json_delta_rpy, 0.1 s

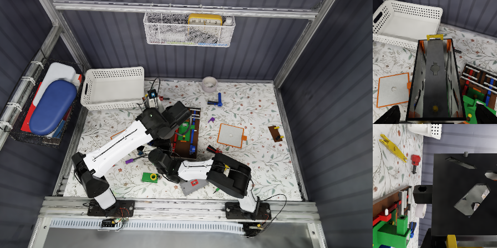R 312 86 143, 98 12 -16, 15 10 98, 3. L 327 100 287, 72 29 -63, 36 -93 -1, 83. Camera -100 -15 981, 48 -1 -88, 2 -100 2

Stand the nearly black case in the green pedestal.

{"right": {"grip": 0.00}, "left": {"grip": 0.89}}
